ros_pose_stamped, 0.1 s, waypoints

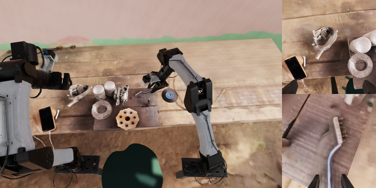R 387 -50 107, -29 51 -81, 88 48 -2, 33. L 280 351 312, 46 -2 -89, -2 -100 1, 95. Camera -92 -4 872, 50 1 -86, 2 -100 0
right_pose: {position: {x: 0.3870, y: -0.0500, z: 0.1069}, orientation: {x: -0.487, y: -0.817, z: -0.150, w: 0.269}}
right_gripper: {position: 0.0332}
left_pose: {position: {x: 0.2801, y: 0.3510, z: 0.3121}, orientation: {x: 0.972, y: -0.008, z: 0.235, w: 0.007}}
left_gripper: {position: 0.0946}

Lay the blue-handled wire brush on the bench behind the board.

right_pose: {position: {x: 0.3869, y: -0.0501, z: 0.1072}, orientation: {x: -0.489, y: -0.816, z: -0.150, w: 0.269}}
right_gripper: {position: 0.0000}
